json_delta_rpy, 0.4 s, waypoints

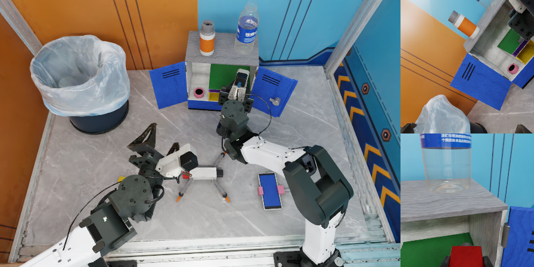R 514 -139 230, 93 -35 4, -35 -94 -1, 26. L 287 90 306, 96 -26 -7, -20 -53 -82, 84. Camera 2 18 860, 47 -3 -88, -5 -100 0

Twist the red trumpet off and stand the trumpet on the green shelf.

{"right": {"position": {"x": 2.6, "y": -1.3, "z": -2.0}, "rotation": {"roll": -0.3, "pitch": 0.4, "yaw": 0.0}, "grip": 0.17}, "left": {"position": {"x": 0.0, "y": 0.1, "z": 0.0}, "rotation": {"roll": -0.1, "pitch": 0.0, "yaw": 0.0}}}
